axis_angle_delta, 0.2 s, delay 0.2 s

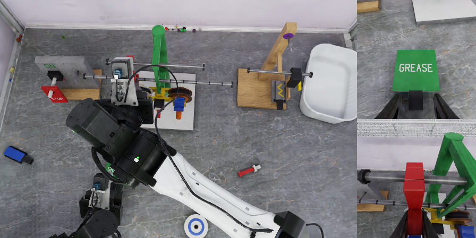R 411 113 267, 91 2 -41, 3 -100 0, 14. L 212 185 41, 77 -13 -62, -16 -99 0, 44. Camera 142 2 817, 33 1 -94, 3 -100 0

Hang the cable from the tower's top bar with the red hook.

right position: 0.0 0.0 0.0; rotation: 0.66 -0.22 -0.72 0.5; gripper: 0.0
left position: -0.2 0.2 -0.4; rotation: 0.20 0.91 -0.36 0.6; gripper: 4.4
